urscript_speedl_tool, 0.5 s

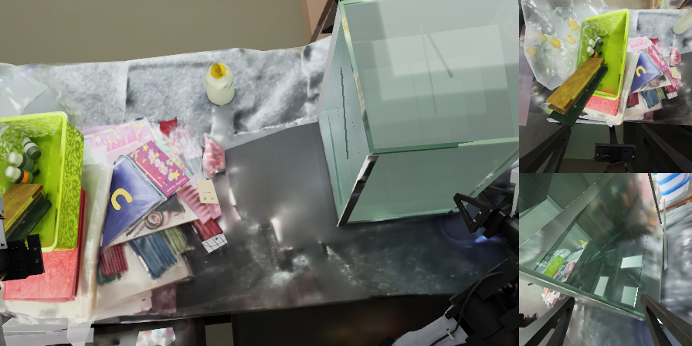R 431 1257 374, -64 25 73, 69 61 40, 92. L -438 1118 233, -8 88 47, 99 2 13, 92. Camera 1431, 0 95 32, 100 0 0

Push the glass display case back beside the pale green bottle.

speedl(in_tool([0.002, -0.009, 0.031, 0.02, -0.02, 0.00]), a=5) # right
rq_move(0) # right
speedl(in_tool([0.000, 0.000, 0.000, 0.00, 0.00, 0.00]), a=5) # left
rq_move(0) # left
